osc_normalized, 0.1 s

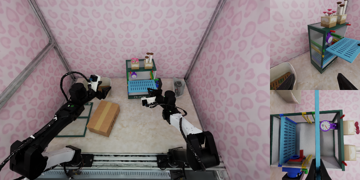R 388 -157 248, 81 58 -11, 12 1 99, 6. L 370 133 310, 81 -56 -17, -57 -82 -1, 77. Camera -145 -62 880, 64 0 -77, 1 -100 0

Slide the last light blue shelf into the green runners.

[0.018, -0.005, 0.000, 0.000, 0.000, 0.000, 1.00, 0.000, 0.000, 0.000, 0.000, 0.000, 0.000, -0.68]
